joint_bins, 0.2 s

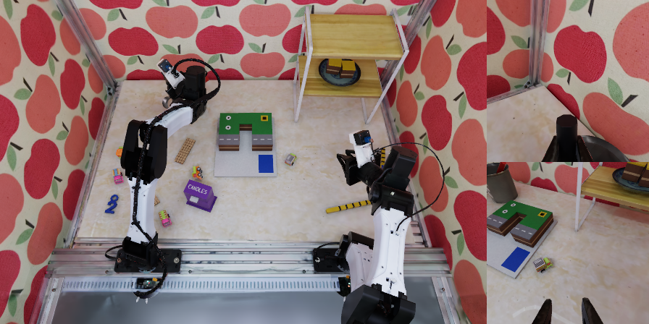R joints -20 41 36 -30 -39 -25, 260 -287 215, 80 37 -47, 41 -91 0, 27. L joints -17 128 96 13 -59 -31, 594 274 200, 72 67 -17, 69 -69 23, 16. Camera -177 -2 968, 48 1 -87, 0 -100 -1

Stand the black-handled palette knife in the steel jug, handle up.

128 128 128 128 128 128 77 128 128 127 127 129 127 0
